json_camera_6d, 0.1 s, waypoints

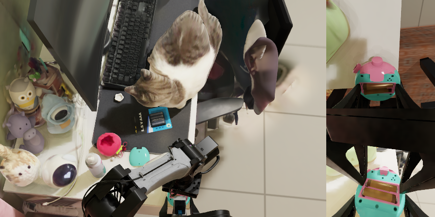R 47 276 1207, 1 -72 69, 100 0 0, 69. L 49 244 1196, -4 54 84, 97 21 -9, 53. Camera 1219, 0 -44 -90
{"right": {"position": [0.047, 0.276, 1.207], "rotation": [0.001, -0.691, -0.723, 1.000, 0.005, -0.004], "gripper": 0.069}, "left": {"position": [0.049, 0.244, 1.196], "rotation": [0.221, -0.818, 0.531, 0.974, 0.208, -0.085], "gripper": 0.053}}

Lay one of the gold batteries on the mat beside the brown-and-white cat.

{"right": {"position": [0.047, 0.276, 1.208], "rotation": [-0.001, -0.692, -0.722, 1.000, 0.003, -0.004], "gripper": 0.063}, "left": {"position": [0.050, 0.244, 1.197], "rotation": [0.224, -0.817, 0.532, 0.973, 0.217, -0.077], "gripper": 0.054}}
